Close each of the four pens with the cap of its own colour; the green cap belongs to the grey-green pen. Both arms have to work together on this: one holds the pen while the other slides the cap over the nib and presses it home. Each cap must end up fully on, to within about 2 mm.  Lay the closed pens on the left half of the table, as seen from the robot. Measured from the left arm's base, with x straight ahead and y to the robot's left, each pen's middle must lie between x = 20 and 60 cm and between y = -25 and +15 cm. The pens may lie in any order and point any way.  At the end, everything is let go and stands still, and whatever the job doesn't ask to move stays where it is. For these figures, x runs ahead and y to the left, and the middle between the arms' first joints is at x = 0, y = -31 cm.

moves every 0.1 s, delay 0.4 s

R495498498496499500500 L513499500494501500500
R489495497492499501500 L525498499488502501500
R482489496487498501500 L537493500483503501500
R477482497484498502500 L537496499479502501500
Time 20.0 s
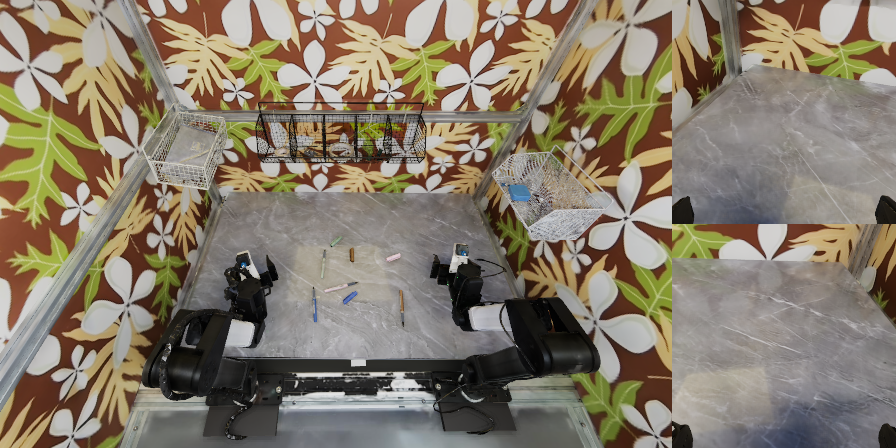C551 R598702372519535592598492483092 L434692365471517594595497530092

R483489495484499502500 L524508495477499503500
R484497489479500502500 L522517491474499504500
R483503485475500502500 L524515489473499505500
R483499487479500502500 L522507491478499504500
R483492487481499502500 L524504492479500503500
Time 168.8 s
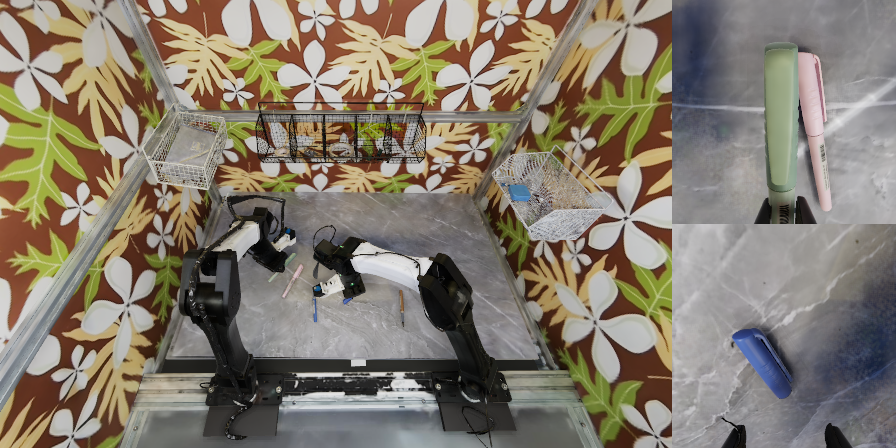C551 R514712350514598514483489598037 L453713367519598505582487445011

R501505496502526502500 L494517505502499505490
R501505496502522501500 L494518502501499505490
R501505496504534503500 L494519501500499505490
R501505496506547505500 L494521500499499505490
R501505496505545505500 L494521500499499505490
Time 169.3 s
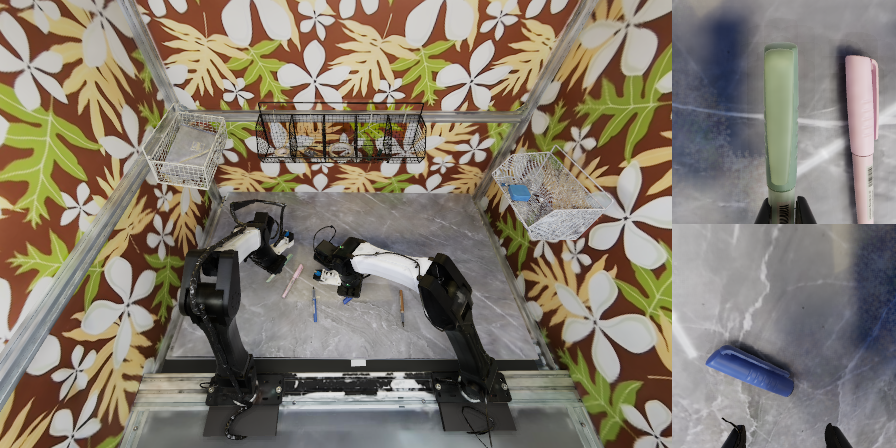C551 R515712350515598514527482595037 L451716370515598512584494445011

R501505496507554506500 L495519500499500505490
R501505496508562507500 L495516499499500505490
R501505496509572508500 L495514499499500505490
R500505496510577509500 L494514499499499505490
R499504497511579510500 L494514498498499505490
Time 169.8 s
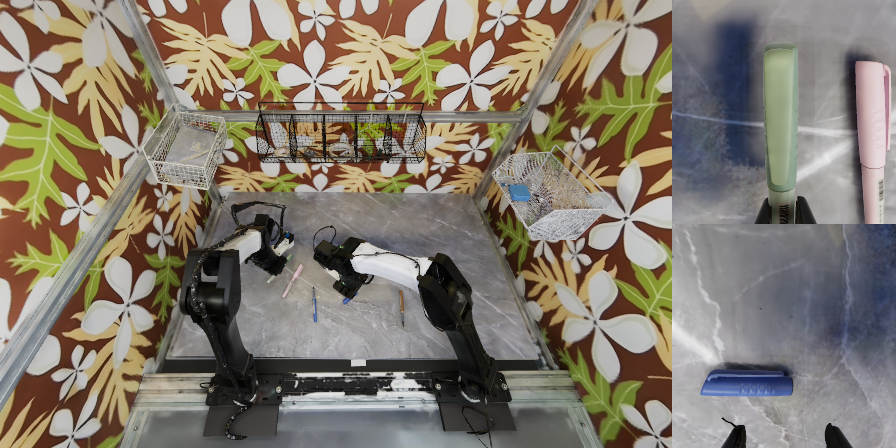C551 R516712350515598515569479569037 L451718370515598513584495446011

R498503498512580510500 L495512498498499504490
R497502498513581511500 L497507500499500503490
R497502499513581511500 L498503500
R496501499509559508500
R496501499505536505500
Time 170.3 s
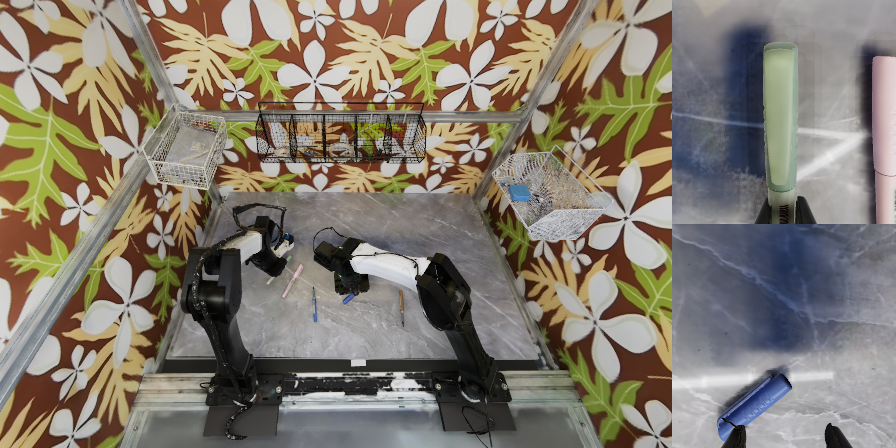C551 R517713349518597513597484484037 L450721370512599512584497446011

R496501499503518502500
R496501499501508501500
R496501499500503500500
R496501499
R497501499
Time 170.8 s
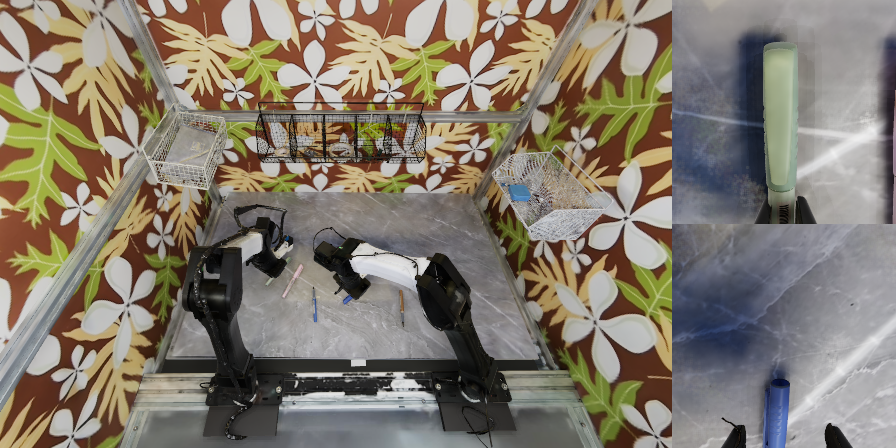C551 R517713348518597513566498425037 L449722370510599512584498446011

R498500499
hold
hold
hold
hold
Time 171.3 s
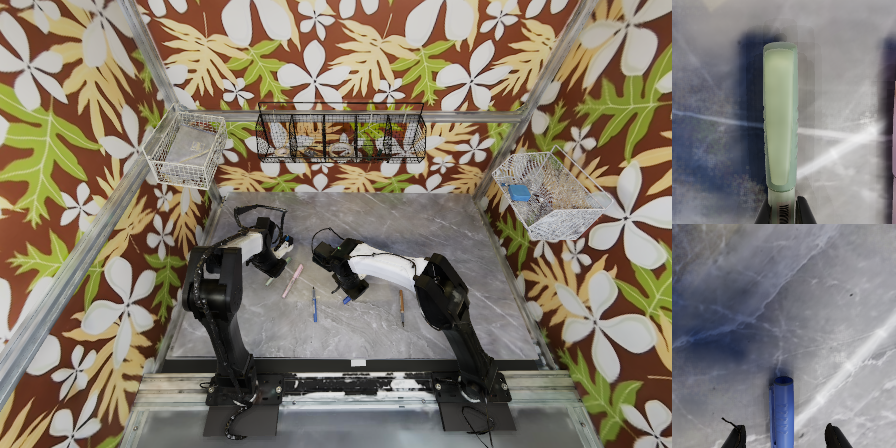C551 R516714348519597513563498423037 L449722370510599512584498446011

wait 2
R496502498 L501499500500500500520
R493504496500498500500 L501498500500500500520
R491512495 L501490500500500500516
R491519495 L500483500
R494523499 L500483501
